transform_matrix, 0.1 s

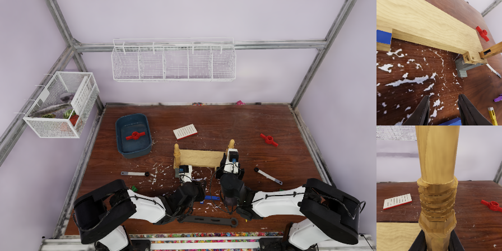R 304 -103 161, 99 -8 -10, -8 -100 1, 22. L 234 10 56, 69 -51 -51, -19 -81 56, 39. Camera -121 63 886, 63 -1 -78, -1 -100 0
right matrix: 0.102 -0.082 0.991 0.304 -0.003 -0.997 -0.082 -0.103 0.995 0.005 -0.102 0.161; gripper: 0.022
left matrix: 0.697 -0.192 0.690 0.234 0.287 -0.808 -0.515 0.010 0.657 0.557 -0.508 0.056; gripper: 0.039

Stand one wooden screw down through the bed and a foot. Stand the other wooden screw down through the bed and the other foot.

right matrix: 0.099 -0.091 0.991 0.305 -0.010 -0.996 -0.091 -0.104 0.995 -0.001 -0.100 0.157; gripper: 0.008
left matrix: 0.698 -0.192 0.690 0.234 0.286 -0.809 -0.514 0.010 0.656 0.556 -0.510 0.056
